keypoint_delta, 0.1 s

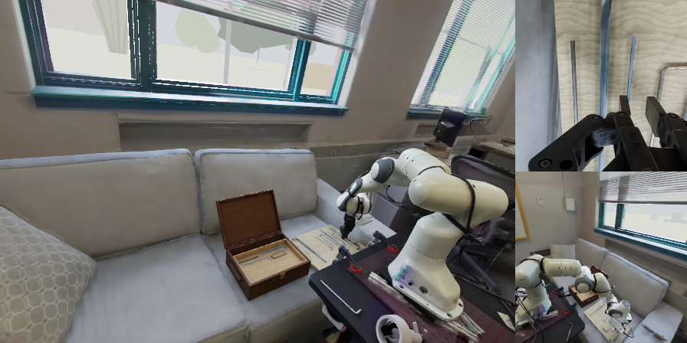R 704 955 1228, 1 99 -11, -82 -6 -58, 19. Camera 991, 7 43 90, 99 -16 0

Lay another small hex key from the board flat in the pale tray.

R500511502499499501507501505
